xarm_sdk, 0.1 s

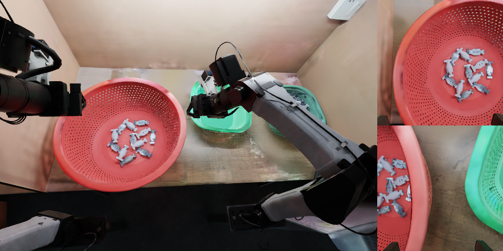R 326 -100 197, 26 40 -88, 19 -91 -36, 70. L 274 253 325, 49 -2 -87, 1 -100 2, 92. Camera 8 13 706, 46 -13 -88, -7 -99 11
right.set_servo_cartesian([326.2, -99.9, 196.9, -157.7, -18.2, 4.5])
right.set_gripper_position(649)
left.set_servo_cartesian([274.0, 253.2, 324.8, 178.4, -29.4, 1.2])
left.set_gripper_position(850)

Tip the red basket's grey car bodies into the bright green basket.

right.set_servo_cartesian([325.2, -82.2, 189.8, -155.4, -16.9, 4.4])
right.set_gripper_position(646)
